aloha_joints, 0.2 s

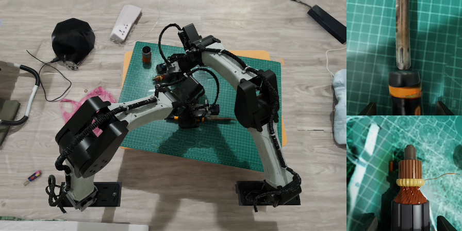R joints 28 150 128 -49 -28 -80, 468 31 25, 4 56 -83, 92 31 25, 61. L joints -47 121 77 -24 20 40, 273 -70 23, 0 -50 -87, -100 3 -1, 61. Camera 49 29 729, 32 -1 -95, -1 -100 1
[-0.821, 2.113, 1.350, -0.410, 0.350, 0.706, 0.65, 0.492, 2.619, 2.240, -0.850, -0.494, -1.389, 0.65]

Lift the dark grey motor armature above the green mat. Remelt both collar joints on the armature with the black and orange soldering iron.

[-0.820, 2.111, 1.346, -0.411, 0.350, 0.706, 0.60, 0.492, 2.619, 2.240, -0.850, -0.494, -1.388, 0.60]
